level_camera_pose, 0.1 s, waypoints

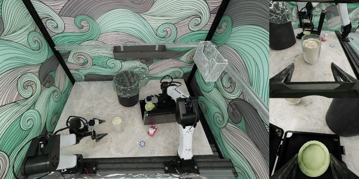R 111 803 517, -65 76 -6, -18 -7 98, 77. L -216 776 335, 93 19 32, 33 -3 -94, 95. Camera 868, -1 76 65, 100 2 0
R528701379435576494482493598077 L446694334593519532533497406095

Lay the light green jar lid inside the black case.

R529708376437577488483502598037 L446694334593519533534498406096
